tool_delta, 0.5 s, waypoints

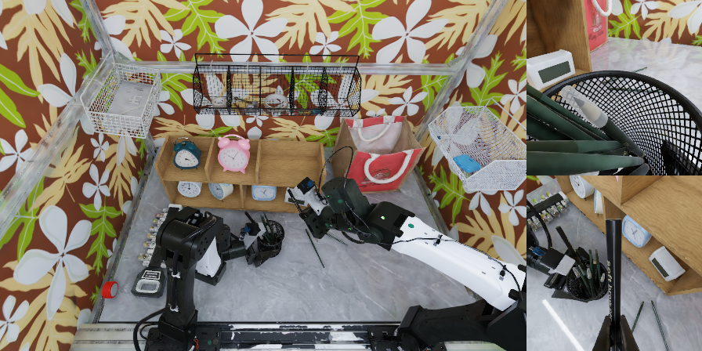R 120 647 397, -50 70 51, 71 -1 71, 7. L 30 825 406, 92 19 35, 35 -1 -93, 83. Camera 872, 1 77 64, 100 -1 0

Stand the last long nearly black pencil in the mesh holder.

R570459522497546502493 L500500500500500500494
